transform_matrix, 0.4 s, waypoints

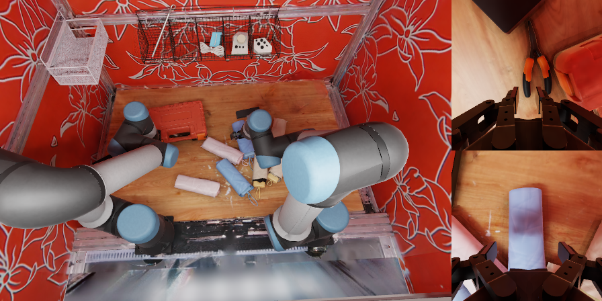R 387 -76 80, 36 7 -93, 20 -98 0, 85. L 340 313 61, 0 0 -100, 96 -28 0, 24. Camera -188 29 1033, 47 -1 -88, -5 -100 -1
right matrix: 0.911 0.195 0.363 0.387 0.181 -0.981 0.075 -0.076 0.371 -0.002 -0.929 0.080; gripper: 0.085
left matrix: 0.279 0.960 -0.002 0.340 0.960 -0.279 -0.002 0.313 -0.002 -0.001 -1.000 0.061; gripper: 0.024

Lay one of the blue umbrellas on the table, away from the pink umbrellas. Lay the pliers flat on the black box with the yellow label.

right matrix: 0.908 0.208 0.363 0.406 0.192 -0.978 0.080 -0.070 0.372 -0.003 -0.928 0.028
left matrix: 0.271 0.962 -0.001 0.339 0.962 -0.271 -0.002 0.314 -0.002 -0.001 -1.000 0.026
